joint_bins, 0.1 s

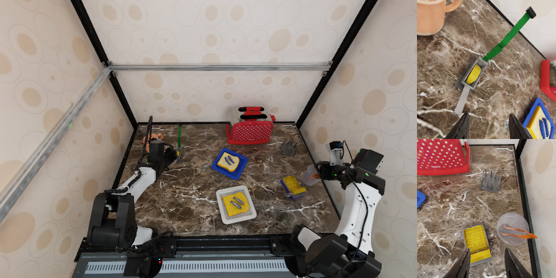R joints -38 59 61 -53 -26 -29, 257 -418 242, 71 -1 -71, -1 -100 0, 39. L joints -5 82 46 -4 5 -41, 398 249 138, 75 -17 -64, 29 -78 56, 44. Camera -121 66 879, 64 -1 -77, -1 -100 0

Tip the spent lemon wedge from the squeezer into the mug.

128 128 128 128 128 128 109 126 126 109 153 123 101 122
